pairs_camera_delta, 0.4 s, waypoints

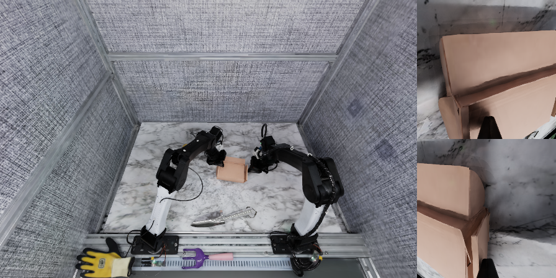R 223 173 946, -49 50 71, 86 42 30, 0. L 78 144 961, 47 63 61, 87 -21 -45, 0. Camera 881, 0 -64 -77

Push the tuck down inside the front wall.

R: position x=+0 y=+0 z=+0 rotation rx=-0.1 ry=+0.1 rz=-0.1 | L: position x=-27 y=-14 z=-11 rotation rx=+0.6 ry=+0.2 rz=+0.4
